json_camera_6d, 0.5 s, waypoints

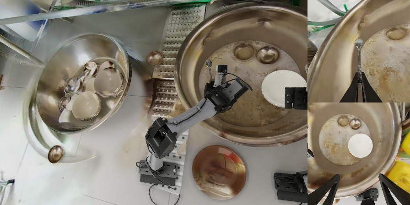R 499 -24 678, 31 -16 94, 95 1 -32, 92. L 267 -95 933, -3 -55 84, 100 3 5, 8. Camera 1059, -30 -32 -90
{"right": {"position": [0.499, -0.024, 0.678], "rotation": [-0.043, -0.987, -0.155, 0.949, 0.008, -0.316], "gripper": 0.092}, "left": {"position": [0.267, -0.095, 0.933], "rotation": [0.057, -0.837, -0.545, 0.998, 0.033, 0.053], "gripper": 0.008}}

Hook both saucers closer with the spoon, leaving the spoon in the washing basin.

{"right": {"position": [0.499, -0.024, 0.677], "rotation": [-0.043, -0.987, -0.155, 0.949, 0.009, -0.317], "gripper": 0.092}, "left": {"position": [0.321, -0.084, 1.009], "rotation": [-0.011, -0.853, -0.521, 1.000, -0.020, 0.011], "gripper": 0.000}}
